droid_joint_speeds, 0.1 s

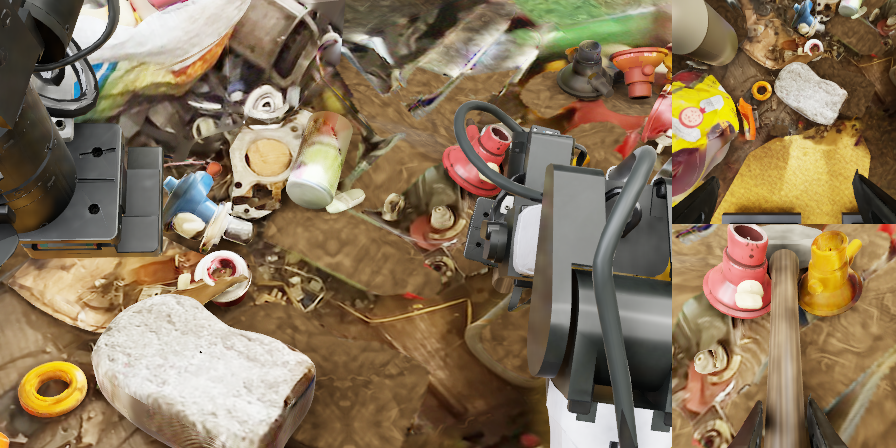R joints -11 129 82 7 3 6, 568 -289 57, 73 -19 -66, -29 -96 -5, 30. L joints -16 78 100 -85 -6 -14, 276 113 348, 48 -1 -88, 0 -100 1, 92. Camera -125 -2 735, 72 -10 -69, -7 -100 6

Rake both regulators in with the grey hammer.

[-0.03, 0.09, 0.31, -0.19, -0.08, -0.06, 1.00, 0.00, 0.00, 0.00, 0.00, 0.00, 0.00, 0.00]
